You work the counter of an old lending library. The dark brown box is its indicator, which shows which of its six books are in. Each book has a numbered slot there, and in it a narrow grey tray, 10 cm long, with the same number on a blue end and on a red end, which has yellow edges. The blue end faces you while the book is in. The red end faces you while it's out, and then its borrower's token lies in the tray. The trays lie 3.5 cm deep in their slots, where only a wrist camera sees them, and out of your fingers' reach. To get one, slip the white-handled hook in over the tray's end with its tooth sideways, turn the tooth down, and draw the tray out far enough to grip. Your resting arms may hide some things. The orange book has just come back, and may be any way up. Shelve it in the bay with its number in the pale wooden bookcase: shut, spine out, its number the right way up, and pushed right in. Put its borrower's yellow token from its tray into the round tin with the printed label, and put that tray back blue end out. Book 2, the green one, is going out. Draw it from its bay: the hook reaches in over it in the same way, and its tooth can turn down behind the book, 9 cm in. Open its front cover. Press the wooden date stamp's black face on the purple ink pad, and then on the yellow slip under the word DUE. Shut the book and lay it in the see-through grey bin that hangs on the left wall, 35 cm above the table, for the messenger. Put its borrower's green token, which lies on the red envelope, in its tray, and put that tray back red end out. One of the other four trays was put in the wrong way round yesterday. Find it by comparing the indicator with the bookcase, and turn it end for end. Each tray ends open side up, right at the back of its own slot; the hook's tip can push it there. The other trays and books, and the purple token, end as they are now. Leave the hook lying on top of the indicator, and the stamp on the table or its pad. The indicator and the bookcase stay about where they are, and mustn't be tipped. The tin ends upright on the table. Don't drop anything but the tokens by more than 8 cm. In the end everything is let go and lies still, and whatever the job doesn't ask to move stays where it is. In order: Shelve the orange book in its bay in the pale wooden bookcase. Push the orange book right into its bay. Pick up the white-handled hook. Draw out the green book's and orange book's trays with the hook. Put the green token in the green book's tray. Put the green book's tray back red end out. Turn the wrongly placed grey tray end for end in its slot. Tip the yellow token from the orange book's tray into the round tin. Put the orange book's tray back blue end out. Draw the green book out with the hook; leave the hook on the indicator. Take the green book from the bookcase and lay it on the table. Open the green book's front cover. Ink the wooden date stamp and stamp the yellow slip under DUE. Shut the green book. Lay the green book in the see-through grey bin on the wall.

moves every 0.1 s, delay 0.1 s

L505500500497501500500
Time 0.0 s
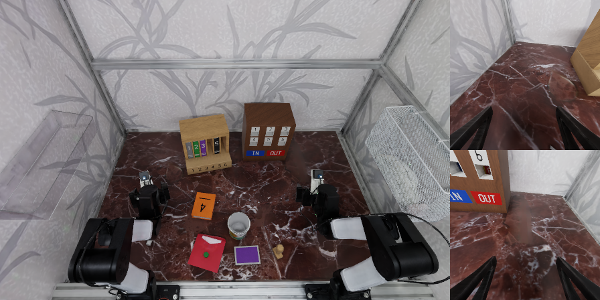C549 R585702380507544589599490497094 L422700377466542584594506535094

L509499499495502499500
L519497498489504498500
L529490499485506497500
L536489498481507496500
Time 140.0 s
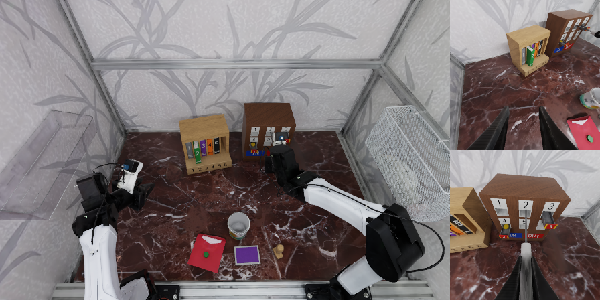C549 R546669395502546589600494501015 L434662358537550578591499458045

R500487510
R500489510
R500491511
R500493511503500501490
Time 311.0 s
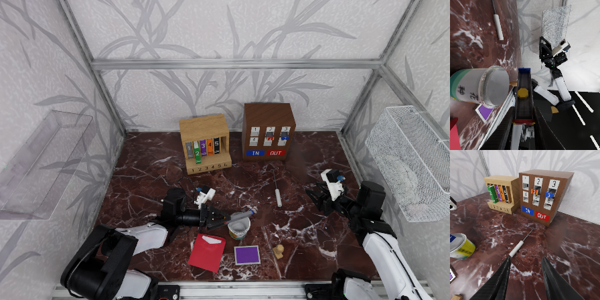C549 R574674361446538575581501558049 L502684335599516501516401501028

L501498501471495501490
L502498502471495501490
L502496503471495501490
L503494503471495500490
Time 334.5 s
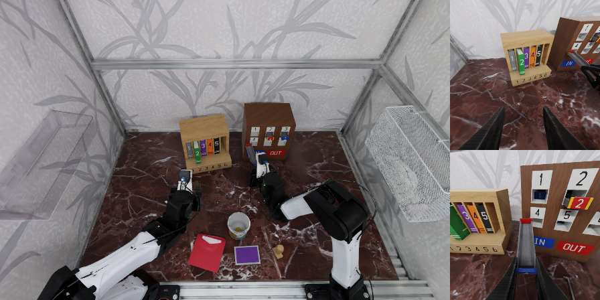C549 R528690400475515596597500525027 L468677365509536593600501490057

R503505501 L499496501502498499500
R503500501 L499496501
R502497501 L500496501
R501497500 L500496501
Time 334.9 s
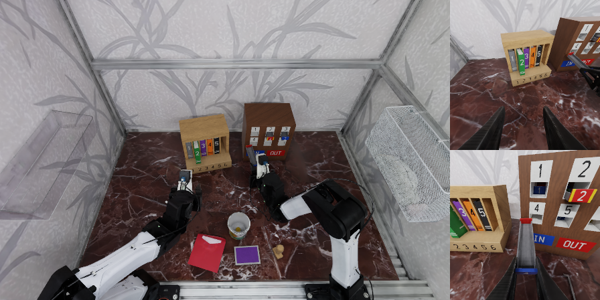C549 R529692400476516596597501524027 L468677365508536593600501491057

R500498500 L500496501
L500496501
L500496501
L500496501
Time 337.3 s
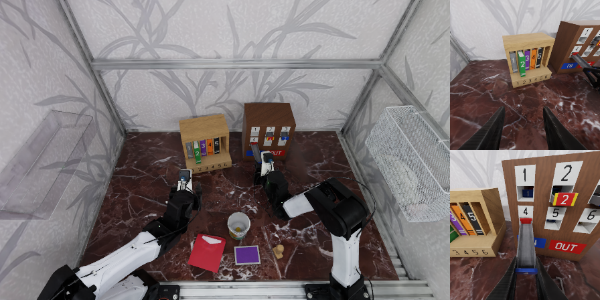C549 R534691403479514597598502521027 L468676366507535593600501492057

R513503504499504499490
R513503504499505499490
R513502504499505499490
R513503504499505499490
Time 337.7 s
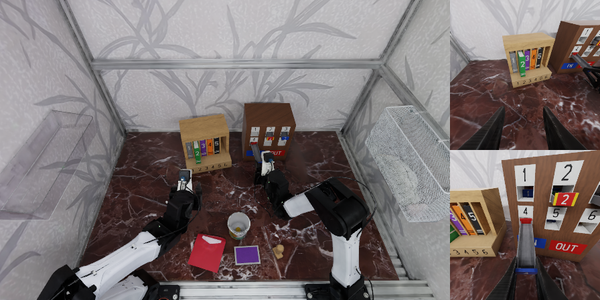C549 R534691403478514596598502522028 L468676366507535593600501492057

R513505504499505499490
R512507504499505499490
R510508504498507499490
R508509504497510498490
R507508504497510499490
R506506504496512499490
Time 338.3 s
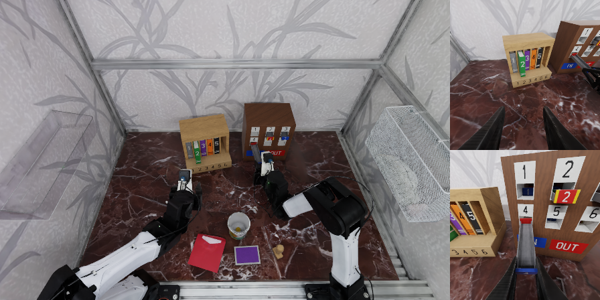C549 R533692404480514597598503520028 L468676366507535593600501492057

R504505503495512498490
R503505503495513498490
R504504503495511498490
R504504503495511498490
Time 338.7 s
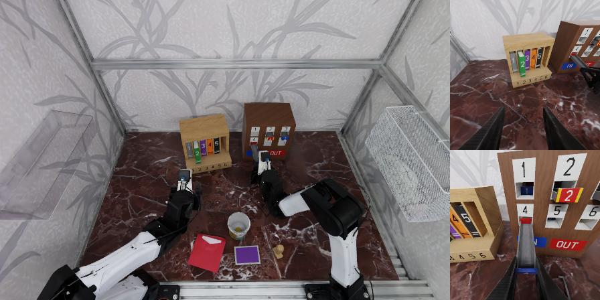C549 R532692404486516598599503514028 L468676366507535593600501492057

R503503503495510498490
R501502503494509498490
R503503503495508497490
R503502503495507497490
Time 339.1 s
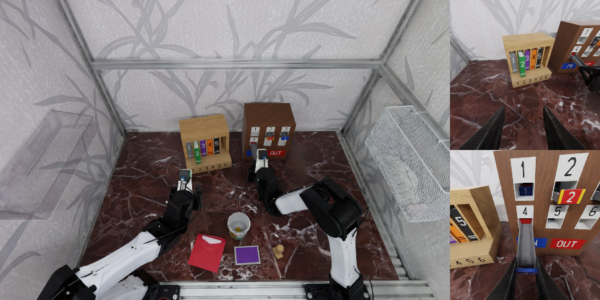C549 R531692406492519598600504507028 L468676366507535593600501492057

R502501503495506497490
R500500504495506497490
R501501502495505497490
R501501503495504498490
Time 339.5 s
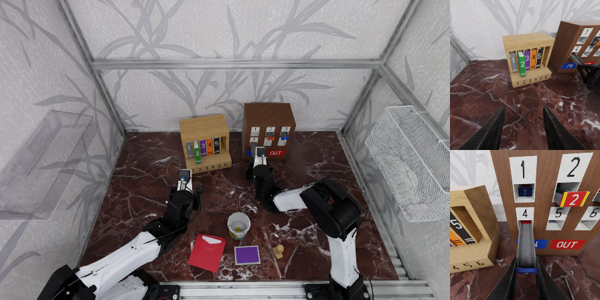C549 R530691407496522598600503504028 L468676366507535594600501492057

R501501504495504498490
R500501506495504498490
R500501507495503498490
R501502505495503498490
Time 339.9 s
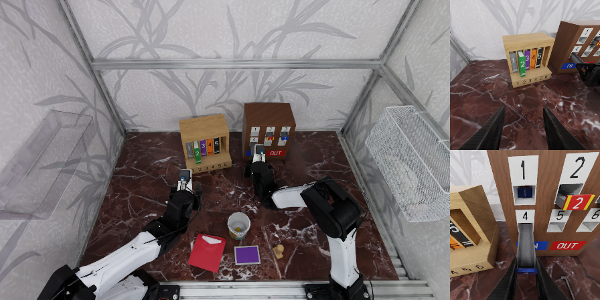C549 R529690409497524597600504502028 L468676366507535594600500492057

R501504505495502497490
R501504506495502497490
R500503508495501498490
R500502509496500498490
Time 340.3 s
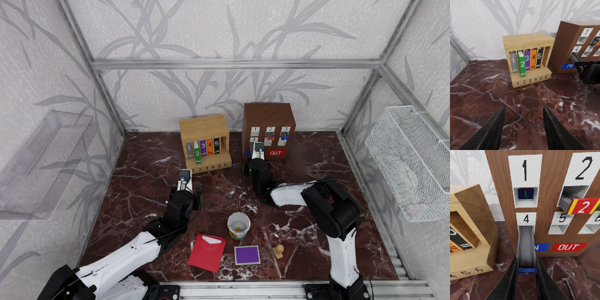C549 R529690411499526597600503500028 L468676366507535594600500492057

R500502509496500498490
R500503508496500498490
R500503508496500498490
R500502508496499498490
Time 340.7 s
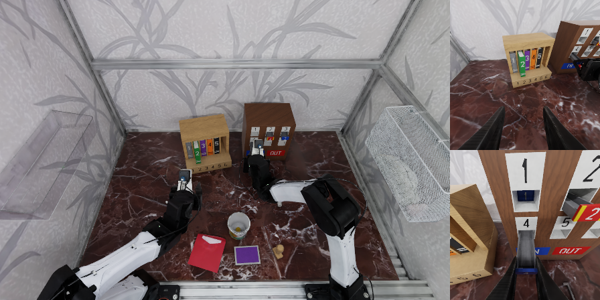C549 R529690414499528596600503500028 L468676366507535594600500492057

R500502509496499499490
R500502509496499499490
R500502509496499499490
R500502508496499498490
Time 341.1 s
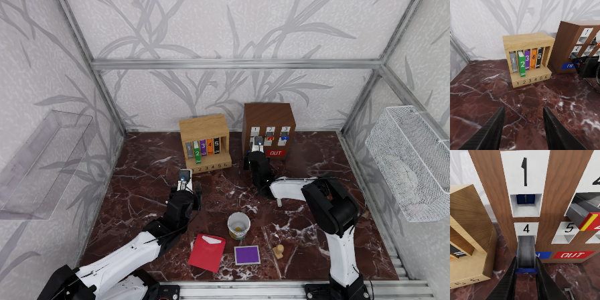C549 R529689416499530595600503501028 L468676366507535594600500492057

R500502508496499498490
R500501508495499498490
R500501509495499498490
R500501508496500498490
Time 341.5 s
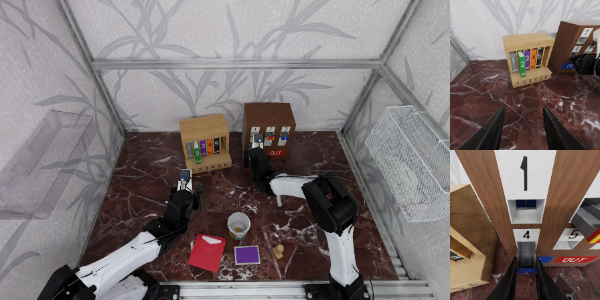C549 R529689419498532595600503501028 L468676366507535594600500492057

R500503506496500499490
R501505503496500498490
R500504502497499499490
R500502501
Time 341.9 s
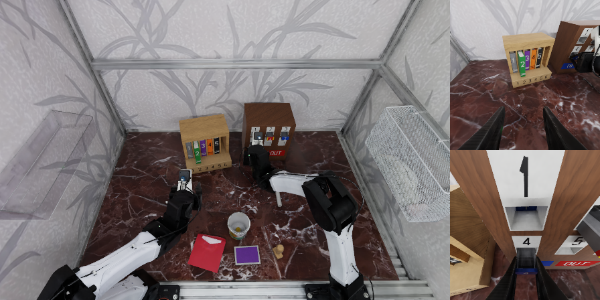C549 R529689420498533594600502501028 L468676366507535594600500492057

hold
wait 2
R500501501498500499523
R500501501498500499523
R500501500499500499520
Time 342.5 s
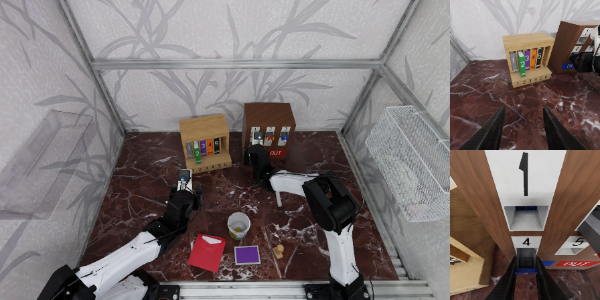C549 R529689421498534594600503502039 L468676366507535594600500492057

R501502500
R501503500
R501502500
R501501494
R501500488
R501498475
R503494464
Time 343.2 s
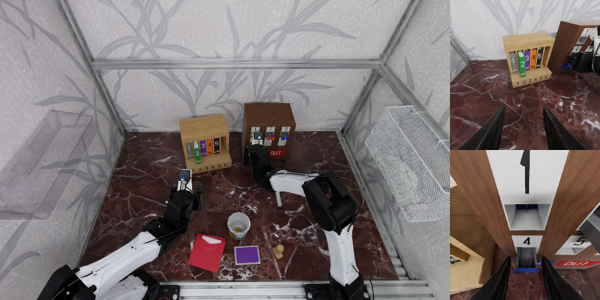C549 R530692419498536593600501502049 L468676366507535594600500492057

R502483464
R499472472504502502500
R505475478504502502500
R512486478502503501500
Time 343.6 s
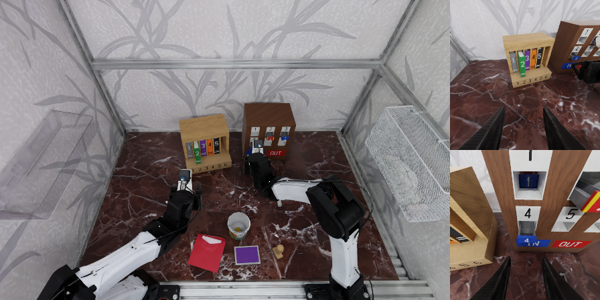C549 R529691410497538593600501503049 L468676366507535594600500492057

R519498470500503500500
R521502465499503500500
R520500464499502501500
R519497464500502501495
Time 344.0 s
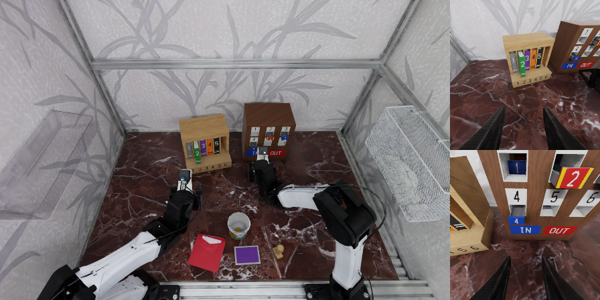C549 R535695401499542591600499502049 L468676366507535594600500492057

R520496464501502502495
R521499462500502501500
R515496473
R515497473501502501500
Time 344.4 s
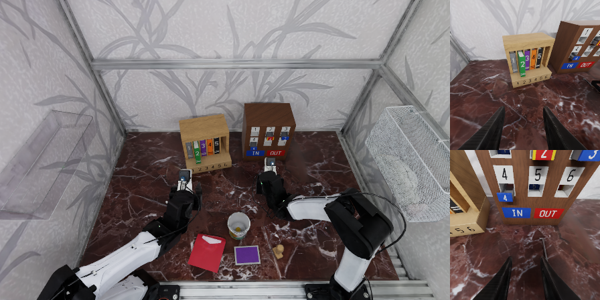C549 R541698390499546589600499502045 L468676366507535594600500492057

R517500470500502501500
R522505462499502500500
R516500472
R516501473500502500500
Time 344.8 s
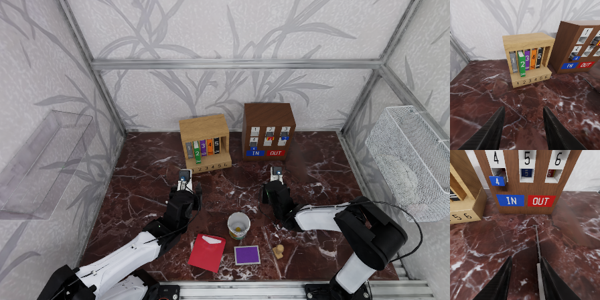C549 R547702379500549587600498501045 L468676366507535594600500492057

R517502471500502500500
R521505466499502500500
R518504471499502500500
R515503477
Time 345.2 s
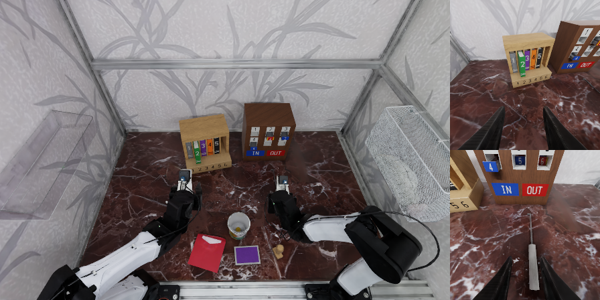C549 R551704371499551586600499501045 L468676366507535594600500492057

R514504481499502499500
R514506482
R512504485
R508502492
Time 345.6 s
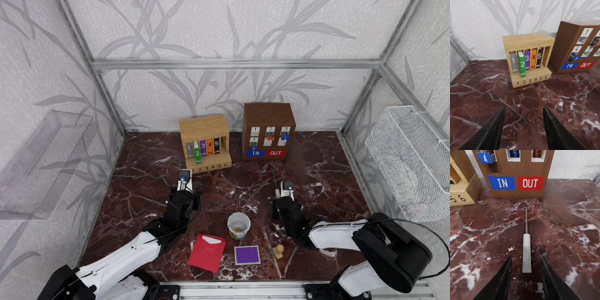C549 R554706366500553585600499501045 L468676366507535594600500492057

R504499499502501500500
R502496504503501501500
R501497505
R500498506
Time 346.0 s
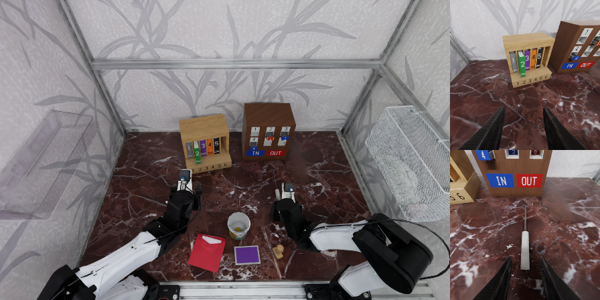C549 R554707366499553585600500501045 L468676366507535594600500492057

R499497507
R499495506
R498494504
R500495502
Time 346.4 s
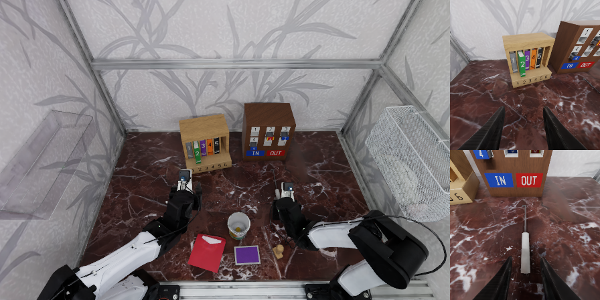C549 R554707367500553585600500500045 L468676366507535594600500492057

R500496502
R500496502
R500496502
R500496502
R500495502
R500496502
R501496501
R501497501
R501497501
R501497500
R501497500
R501497500
R501497501
R501497500
R501497500
R501497500
R501497500
R501497500
R501497500
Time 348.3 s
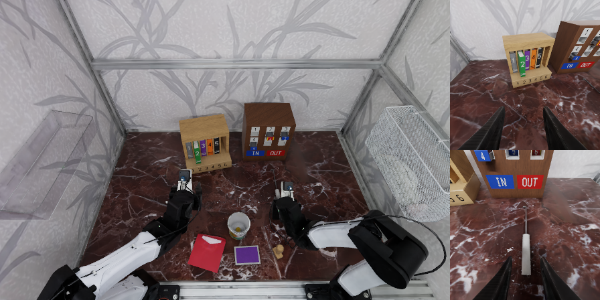C549 R554707368499552586600500501045 L468676366507535594600500492057

R501498500
R501498500
R501498500
R501498500
R501501503
R501504505
R501510510
R500516512
R498515511
R496511511
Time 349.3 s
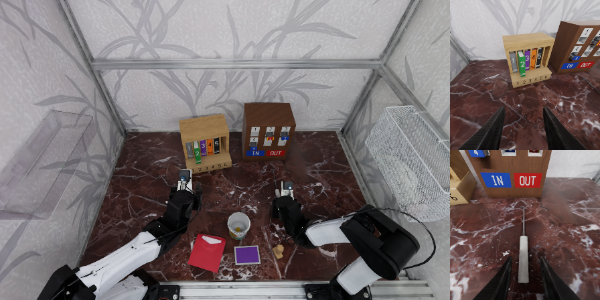C549 R555711371502552585600498499045 L468676366507535594600500492057

R495508511502498502500
R496508510501498502500
R497509508
R496508507
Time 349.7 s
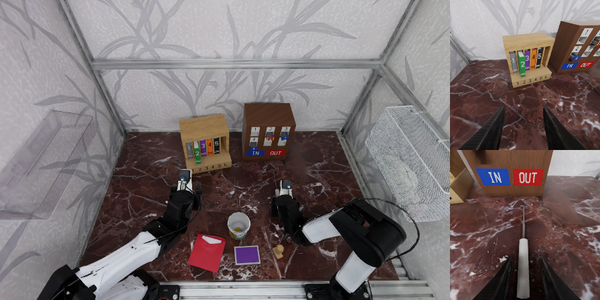C549 R555712373501551586600499499045 L468676366507535594600500492057

R496508507
R496510506
R497509505
R497507503
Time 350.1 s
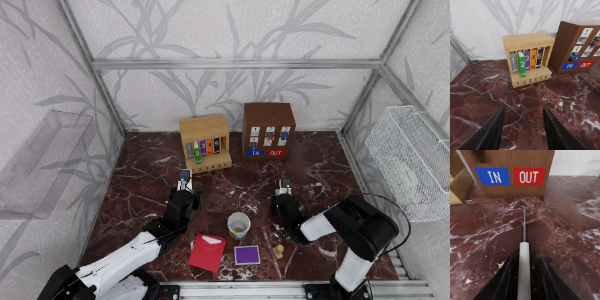C549 R555714375500551586600500500045 L468676366507535594600500492057

R498505501
R498505500
R498506500
R499506500
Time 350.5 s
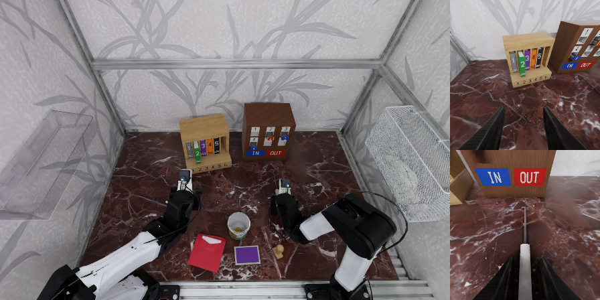C549 R554714376500550587600500500045 L468676366507535594600500492057

R499506499
R499506499
R499506499
R499506499
R499506499
R499506499
R499504500
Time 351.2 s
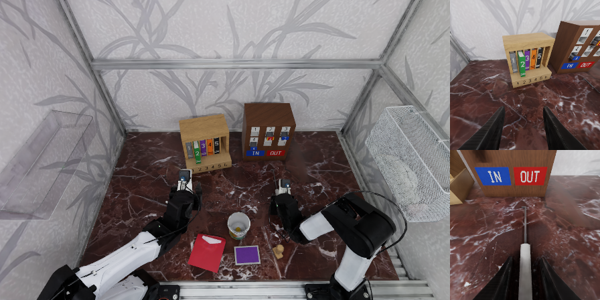C549 R554715376499551586600500501045 L468676366507535594600500492057

R499502500
hold
hold
R500501500500500500460
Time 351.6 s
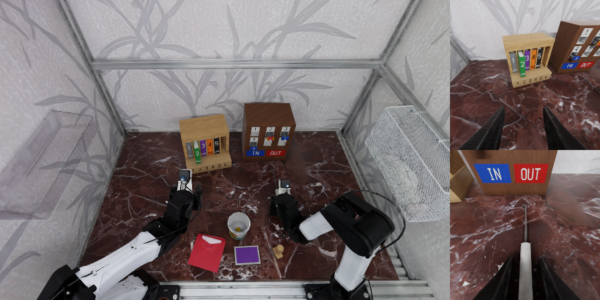C549 R554715376499551586600500501045 L468676366507535594600500492057

R500501500500500500460
R500501500500500500476
R500501500500500500485
R500500500500500500485
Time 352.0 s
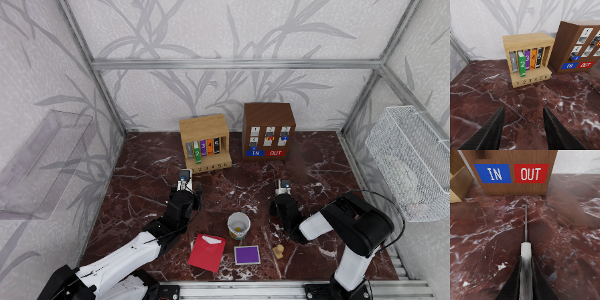C549 R554715376499551586600500501015 L468676366507535594600500492057

R500501500500500500485
R500495500
R500490500
R498477499
R496464498
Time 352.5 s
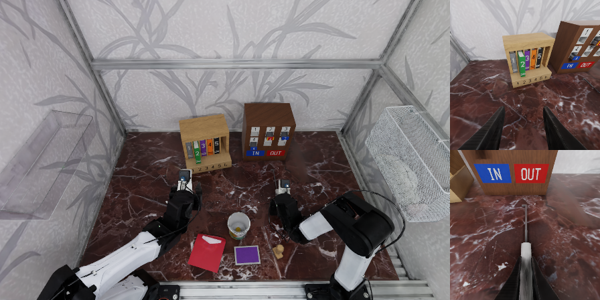C549 R554714376499552586600500501015 L468676366507535594600500492057

R486457497
R479460494501501499490
R479475489498501498490
R479482486497502497490
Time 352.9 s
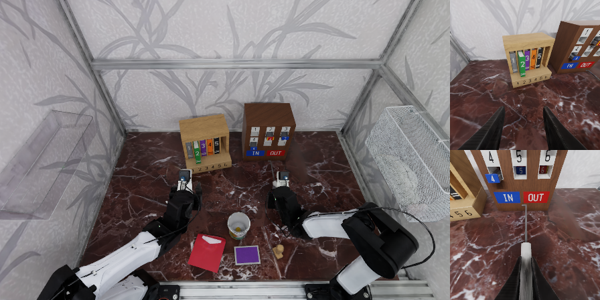C549 R546700376495548588600502504015 L468676366507535594600500492057

R480481487498504497490
R476476488500505497490
R483478491501505499490
R489480496502506499490
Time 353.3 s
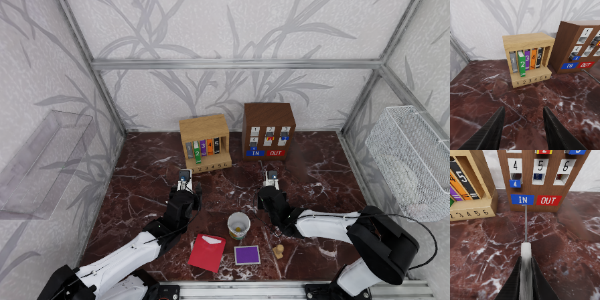C549 R537695374495549587600500506015 L468676366507535594600500492057

R494484499501506499490
R492483502502505499490
R492486502502504499490
R496494503501503499490
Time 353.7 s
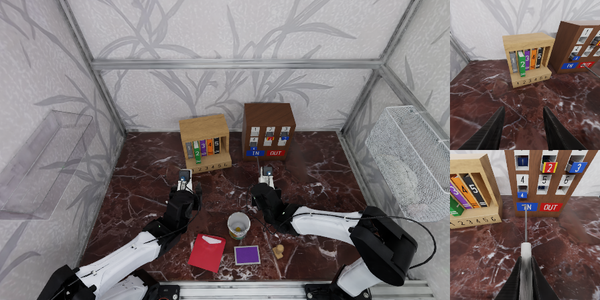C549 R532689375497547588600501503016 L468676366507535594600500492057

R500498505500503499490
R501498506500503499490
R500496508
R500495508
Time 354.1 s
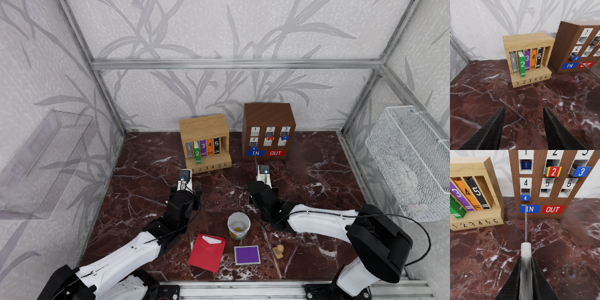C549 R531689376497547588600500503016 L468676366507535594600500492057

R501497506
R502498505500502500490
R501499505
R501499504
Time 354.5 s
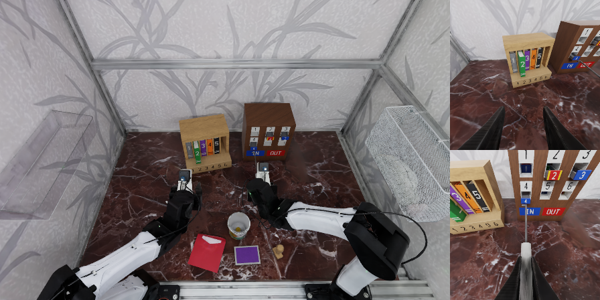C549 R531688378498546589600501502016 L468676366507535594600500492057

R500497503
R500497501
R500498501
hold
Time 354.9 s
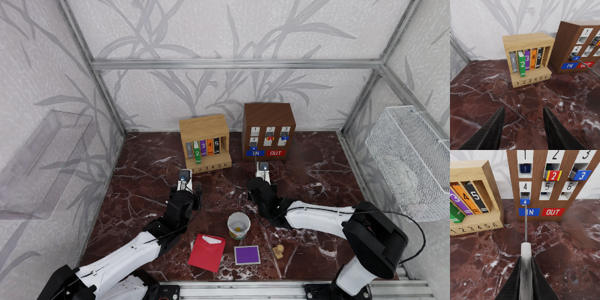C549 R530688379498546589600501501016 L468676366507535594600500492057

hold
hold
R501498500
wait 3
R501500502
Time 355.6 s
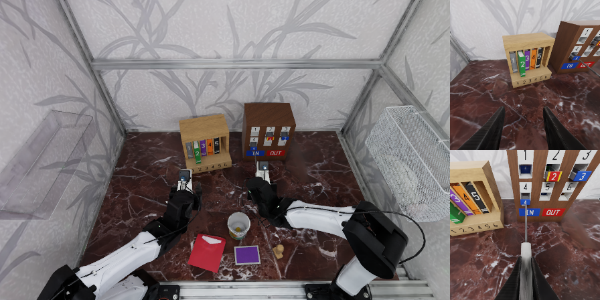C549 R530688379498546589600501501016 L468676366507535594600500492057

R502499505
R501499508499500499490
R500500509
R499501507
